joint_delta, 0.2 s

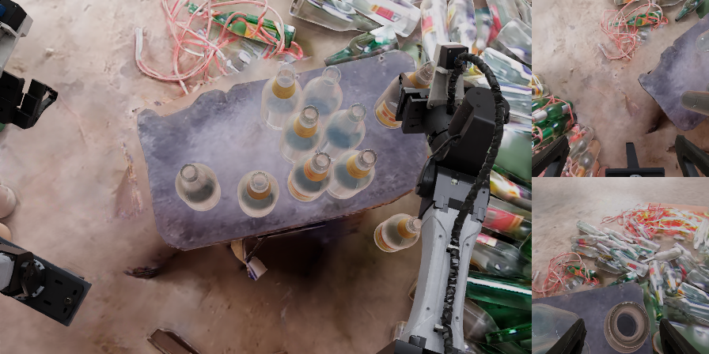R joints 9 118 101 -16 -19 -9, 575 -165 228, 74 45 -51, 49 -87 -4, 66. L joints 12 78 98 -84 6 12, 278 350 313, 45 -1 -89, -2 -100 0, 93. Camera 168 -89 1078, 18 9 -98, 45 -90 0

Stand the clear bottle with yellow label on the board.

R463435452430456433501
